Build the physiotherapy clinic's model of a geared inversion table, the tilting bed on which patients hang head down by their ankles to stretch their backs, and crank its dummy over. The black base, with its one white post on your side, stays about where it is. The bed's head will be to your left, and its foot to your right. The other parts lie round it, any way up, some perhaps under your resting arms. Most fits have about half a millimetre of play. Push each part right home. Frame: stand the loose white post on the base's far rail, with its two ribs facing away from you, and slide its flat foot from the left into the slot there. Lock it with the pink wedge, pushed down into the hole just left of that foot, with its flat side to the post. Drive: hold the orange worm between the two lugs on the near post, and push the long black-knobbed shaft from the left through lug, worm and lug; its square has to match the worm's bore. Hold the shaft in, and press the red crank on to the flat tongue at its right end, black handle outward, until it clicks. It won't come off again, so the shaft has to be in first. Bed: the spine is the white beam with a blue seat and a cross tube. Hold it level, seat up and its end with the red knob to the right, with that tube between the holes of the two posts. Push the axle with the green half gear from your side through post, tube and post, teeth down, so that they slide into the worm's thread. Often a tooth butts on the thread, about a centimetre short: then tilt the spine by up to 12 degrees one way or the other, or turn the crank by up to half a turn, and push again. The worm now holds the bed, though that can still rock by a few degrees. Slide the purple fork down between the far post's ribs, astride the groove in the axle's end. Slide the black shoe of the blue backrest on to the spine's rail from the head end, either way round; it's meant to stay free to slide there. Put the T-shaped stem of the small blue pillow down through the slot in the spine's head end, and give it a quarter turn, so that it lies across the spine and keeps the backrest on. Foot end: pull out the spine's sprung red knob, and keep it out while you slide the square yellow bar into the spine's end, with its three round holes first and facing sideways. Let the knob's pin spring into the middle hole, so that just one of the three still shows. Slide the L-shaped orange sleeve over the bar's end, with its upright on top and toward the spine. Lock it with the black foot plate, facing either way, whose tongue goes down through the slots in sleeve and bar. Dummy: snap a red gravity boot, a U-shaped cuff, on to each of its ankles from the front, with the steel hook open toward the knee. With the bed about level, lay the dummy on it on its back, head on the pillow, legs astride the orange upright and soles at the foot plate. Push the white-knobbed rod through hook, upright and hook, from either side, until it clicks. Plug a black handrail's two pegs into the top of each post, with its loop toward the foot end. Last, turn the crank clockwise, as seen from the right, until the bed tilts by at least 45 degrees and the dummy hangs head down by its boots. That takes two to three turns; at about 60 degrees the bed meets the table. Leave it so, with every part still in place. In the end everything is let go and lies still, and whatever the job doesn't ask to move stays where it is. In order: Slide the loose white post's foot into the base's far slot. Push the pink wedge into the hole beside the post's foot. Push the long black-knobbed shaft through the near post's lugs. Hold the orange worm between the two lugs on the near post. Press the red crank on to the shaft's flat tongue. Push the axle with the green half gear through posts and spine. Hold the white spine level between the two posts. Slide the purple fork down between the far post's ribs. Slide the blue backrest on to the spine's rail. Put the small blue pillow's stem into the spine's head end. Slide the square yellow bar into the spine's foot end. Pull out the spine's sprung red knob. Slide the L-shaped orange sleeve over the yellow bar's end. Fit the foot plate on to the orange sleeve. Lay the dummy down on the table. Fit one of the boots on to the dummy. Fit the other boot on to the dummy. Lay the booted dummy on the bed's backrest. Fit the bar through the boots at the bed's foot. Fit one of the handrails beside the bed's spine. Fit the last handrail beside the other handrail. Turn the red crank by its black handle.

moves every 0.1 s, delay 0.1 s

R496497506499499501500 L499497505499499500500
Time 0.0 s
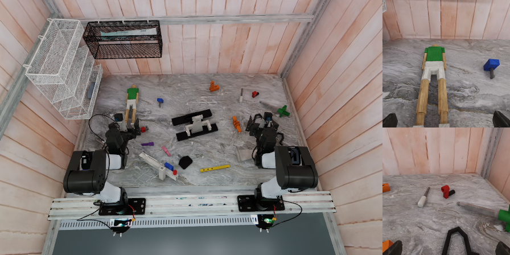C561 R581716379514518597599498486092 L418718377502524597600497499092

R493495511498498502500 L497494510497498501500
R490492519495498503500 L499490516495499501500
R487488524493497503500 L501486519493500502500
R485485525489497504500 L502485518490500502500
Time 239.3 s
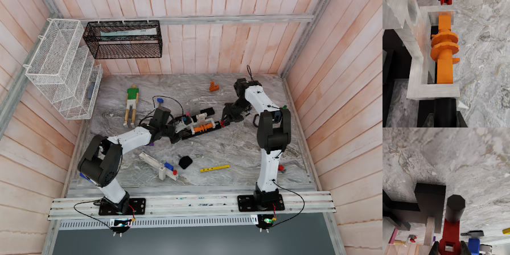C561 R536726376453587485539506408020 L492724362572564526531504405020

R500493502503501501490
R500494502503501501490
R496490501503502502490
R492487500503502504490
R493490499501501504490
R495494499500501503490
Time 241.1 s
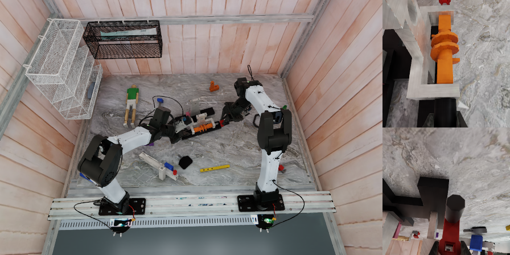C561 R535724376450586487537507407020 L492724362572564526531504405020

R497499499
R494499498500499501490
R492499497
R491499497
R492499497
R492498498
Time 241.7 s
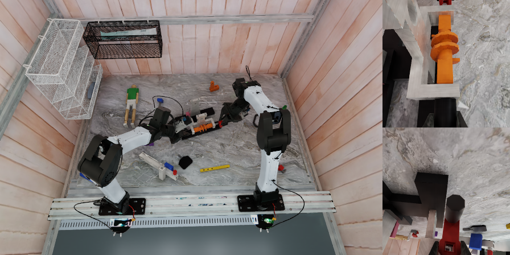C561 R533724375450585485538506408020 L492724362572564526531504405020

R494498500
R496497501
R498498500
R499498500
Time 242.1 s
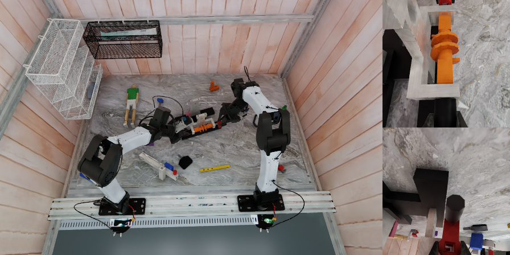C561 R531724374450585486538506408020 L492724362572564526531504405020

R499498500
R499498500
R499498500
R499498500
R499498500
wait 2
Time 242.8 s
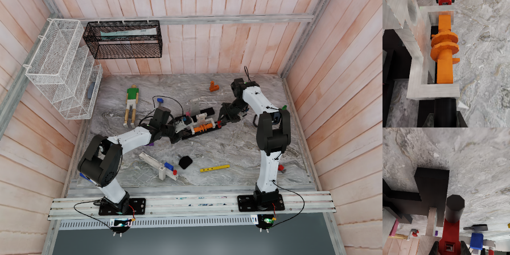C561 R531724374450585486538507408020 L492724362572564526531504405020

hold
R496499499500499501490 L502499501
R494499498 L502499501500500499490
R491498497500499502490 L503498501
R489497496499499503490 L504497501501501499490
R489497495499499503490 L504496502
R487496494498499504490 L505495502502501498490
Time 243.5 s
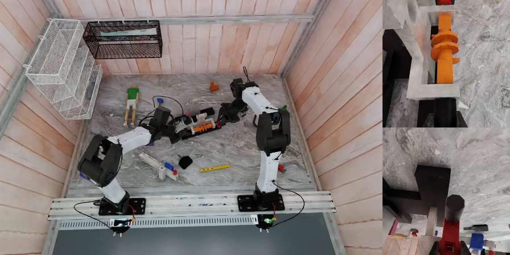C561 R530724374450585487538508408020 L492724362572564526531505405020

R485495493498499504490 L506494502502501498490
R483495492498499505490 L506494502502501498490
R480495491498498506490 L506493502503501497490
R478494490497498507490 L507493502503502497490
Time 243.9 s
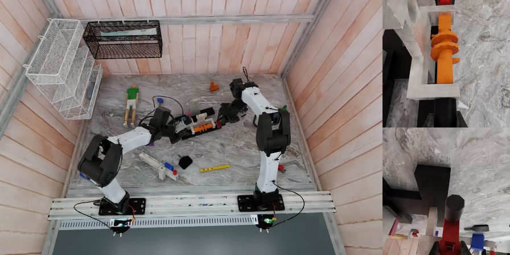C561 R530724374450586487537508408020 L492724362572564526531505405020

R480494491497498506490 L503496502501501499490
R481494491497498506490 L500500502500499500490
R487496494498499505490
R491497496498499504490
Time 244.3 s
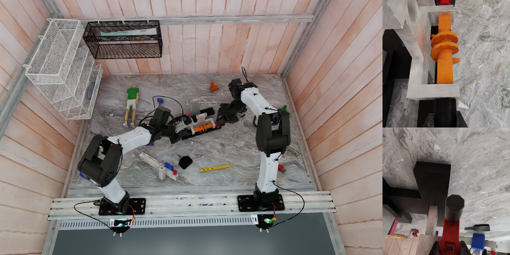C561 R529724374450586487537508407020 L492724362572564526531505405020

R494498498499499502490
R498499500500500501490
R498499500
R497499499
R497499499
R497499499
R497499499
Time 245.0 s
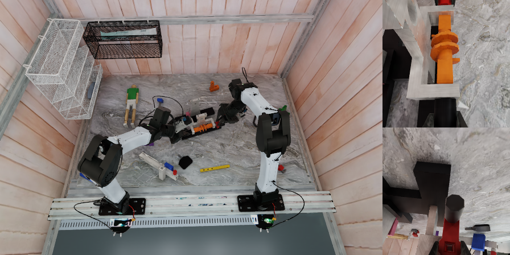C561 R529724374450586488537508407020 L492724362572564526531505405020

R497499499
R497499499
R497499499
R498499500 L500499502
R498499499
R497499499
R498499500
R498499500
R494498497499499502490 L503497501501500499490
R491497495498498503490 L506495501502501498490
R489497494498498504490 L507493501503502497490
R487496492497498505490 L509490502504502496490
R485495491497497506490 L511488502504503496490
R483494490496497507490 L513486502505503495490
R481493489496497508490 L515483503506504494490
R478492487496497509490 L517481503507504493490
R479492487496497508490 L517481503507504493490
R479492487496497508490 L517481503507504493490
R479492488495496508490 L517481503507504493490
R479492488495496508490 L517481503507504493490
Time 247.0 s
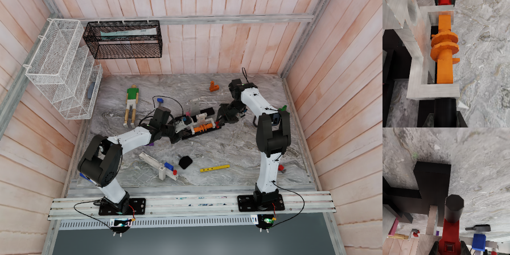C561 R529724374450586488537508407020 L492724362572564526531505405020

R484494491496497507490 L512486503505503495490
R489495494498498505490 L508490503503502496490
R494497496498499503490 L505495502502501498490
R498499499499499501490 L501499501500500500490
R497498498
R497498498
R497498498 L502499500
R497498498
R497498498
R497498498
R497498498
R497498498 L502499501
R497498498
R497498499
R497498499
R497499499 L502499501
R497499499 L502499500
R497499499
R493497495498499503490 L505495501502501498490
R488495492497498505490 L509492501503502497490
R484494490496497506490 L512488501504503496490
R481493488496497508490 L514485502506504494490
R477491486495496509490 L517481503507504493490
R473490484494496511490 L520477503508505492490
R469488482493495513490 L522474504509506491490
R466487480493495514490 L525470505511507490490
R466487480493495514490 L525470505511507490490
R466487480493495514490 L524471505511507490490
R467487480493495514490 L524471505511507490490
R467487480493495514490 L525471505510507490490
R475490485494496511490 L518478504508505492490
R483493490496498508490 L511485504505503495490
R489495494497499505490 L506493502503501497490
R496498498499500502490 L501500501500500500490
R496498498
R495498497
R495498497
R495498497
R495498497
R495498497
R495498497
R495498497
R495498497
R495498497
R496498497
R496498498
R496498498
R496498498
R496498498
R496498498
R497498498500501502490 L503497501501501499490
R497497499501503501490 L505496501
R493497497501505503490 L506495501502501498490
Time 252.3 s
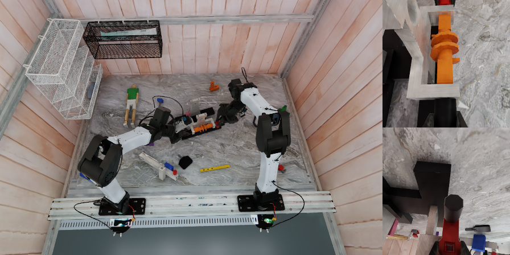C561 R529724374451586488536508407020 L492724362572564526531505405020

R490496495501505504490 L508493501502502497490
R488494493499502507490 L510490501504502496490
R488493492497500509490 L513487502505503495490
R486492490497497509490 L515484503506504494490
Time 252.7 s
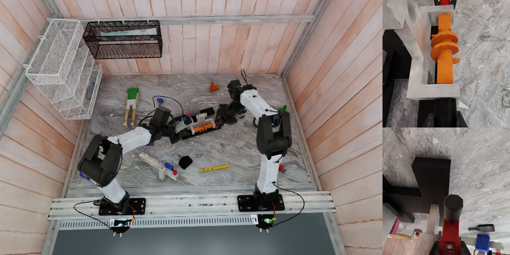C561 R527724373450586491533509406020 L492724362572564526531505405020

R482491488497495509490 L517481503507504493490
R482491489497497508490 L517481504507504493490
R483491490498498507490 L517481504507504493490
R483491490497500508490 L517481503507504493490
R484491491497502509490 L517481503507504493490
R484491491497500509490 L517481503507504493490
R484491490497497509490 L517481504507504493490
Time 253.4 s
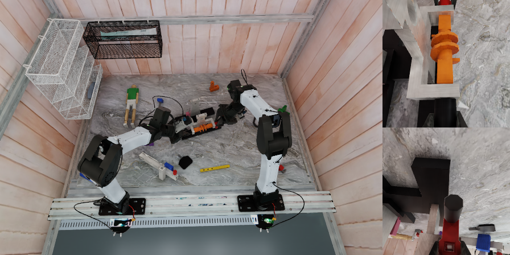C561 R527724373449586491532509406020 L492724362572564526531505405020

R489493493498498507490 L512486503505503495490
R494495496499499505490 L508491503503502497490
R498497498499499503490 L505495502502501498490
R501499500499500502490 L501500501500500500490
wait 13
R499498500501500499490 L494500503502499502490
R498498500503501497490 L487501505504498504490
R497498500503501497490 L484503504503498504490
R495498500503501497490 L481505502500497505490
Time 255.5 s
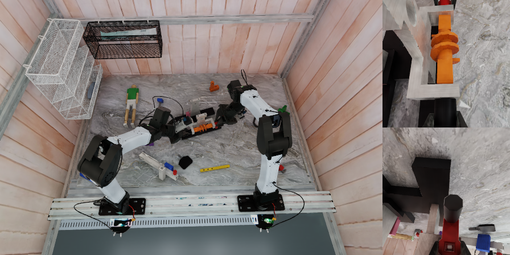C561 R527724373450586491533509406020 L491724362572564527530507405020

R494498499503500497490 L480505500498496504490
R493498499504500498490 L479505499498496503490
R491498499504499498490 L478506498497495503490
R491498499504499498490 L478505498497495503490
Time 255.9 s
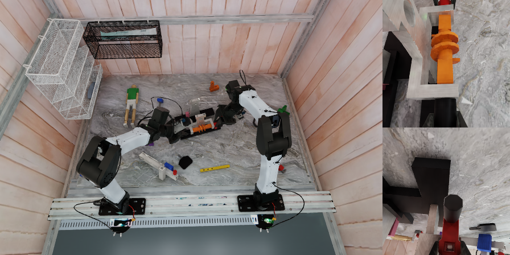C561 R526724372450586491531508405020 L490724362572564528528510405020

R491498500504499499490 L479505498496495503490
R492498500505499499490 L479505499496495503490
R493498501505499499490 L482504499496495502490
R495498502505499499490 L485503500497495502490
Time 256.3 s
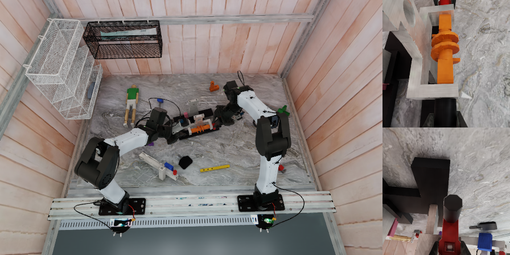C561 R524724371451586490531507405020 L488724362572564528528511404020

R496499502504498500490 L493501498495496500490
R497500502502498502490 L501500495493497498490
R496500502502498502490 L500500496493497498490
R496500502502498502490 L500500496493497498490
R496500502502498502490 L500500496493497498490
R496500502502498502490 L500500496494497498490
R496500502502498502490 L500500496493497498490
R496500502502498502490 L500500496493497498490
R496500502502498502490 L500500496494497498490
R496500502503498502490 L500500496494497498490
R496500502502498502490 L500500496494497498490
R496500502502498502490 L500500496494497498490
R496500502502498502490 L500500496494497498490
R496500502502498502490 L500500496494497498490
R496500502502498502490 L500500496494497498490
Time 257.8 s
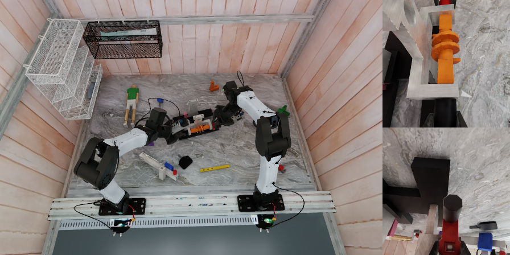C561 R524724371450586490531507405020 L488724361572564528528511405020

R499501502502499500490 L500500501499499500490
R502501502501500498490 L500500505505501502490
R502501502 L500500505504501502490
R502501502 L500499505504500502490
R501501502501500498514 L500500505504500502514
R502501502501500498512 L500500505504500502512
R502501502501500498510 L500500504504500502511
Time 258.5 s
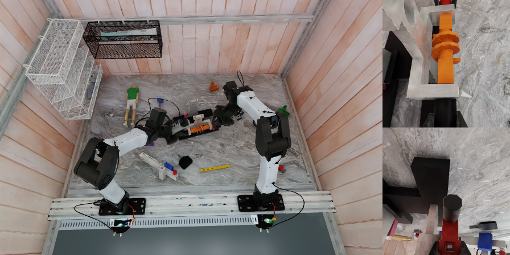C561 R523723370450586489531506405025 L489724361572564528527511404025

R504503507504500497500 L494502507502498502500
R504503507504500497500 L491503507500497502500
R504503507504500497500 L491504507500497503500
R509496508504500497500 L490495506500496503500
